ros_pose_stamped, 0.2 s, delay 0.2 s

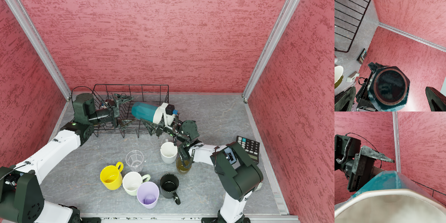R 367 15 279, 44 86 26, 89 -44 -6, 79. L 384 81 286, 44 -88 -19, 37 -1 93, 99. Camera -107 -58 879, 63 -1 -78, 0 -100 1
right_pose: {position: {x: 0.3666, y: 0.0147, z: 0.2787}, orientation: {x: -0.529, y: -0.299, z: -0.664, w: 0.436}}
right_gripper: {position: 0.0788}
left_pose: {position: {x: 0.3841, y: 0.0813, z: 0.2856}, orientation: {x: 0.710, y: 0.300, z: 0.041, w: 0.636}}
left_gripper: {position: 0.0992}

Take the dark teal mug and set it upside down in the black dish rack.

right_pose: {position: {x: 0.3656, y: 0.0139, z: 0.2836}, orientation: {x: -0.524, y: -0.298, z: -0.668, w: 0.436}}
right_gripper: {position: 0.0379}
left_pose: {position: {x: 0.3928, y: 0.0626, z: 0.2852}, orientation: {x: 0.705, y: 0.308, z: 0.056, w: 0.636}}
